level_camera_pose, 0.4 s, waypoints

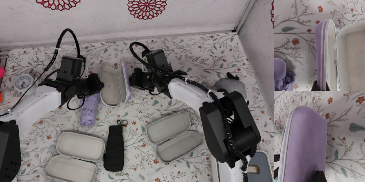R -37 741 448, -67 66 35, 72 68 10, 0. L -150 749 433, 45 76 47, 84 -54 7, 7. Camera 833, -1 88 48, 100 1 0
R491685362433566535572568510000 L463687358545576547584446507007

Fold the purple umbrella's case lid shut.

R484678361444573539581558509000 L465689358546576546583445506000
